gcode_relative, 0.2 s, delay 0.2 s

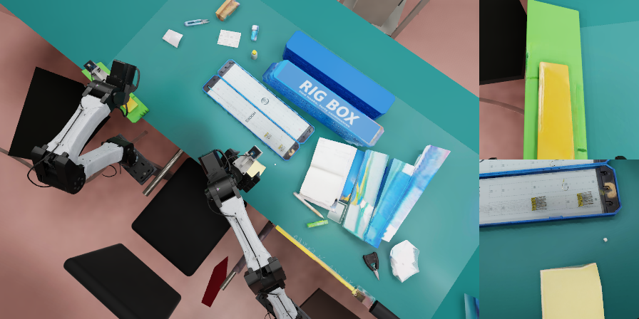R 277 46 134, 64 -1 -77, -5 -100 -3, 93. L 153 573 133, 2 65 -76, 100 -4 -1, 70. Camera 160 -37 1091, 11 11 -99, 68 -73 -1

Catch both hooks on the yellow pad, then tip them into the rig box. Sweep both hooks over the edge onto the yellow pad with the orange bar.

M2
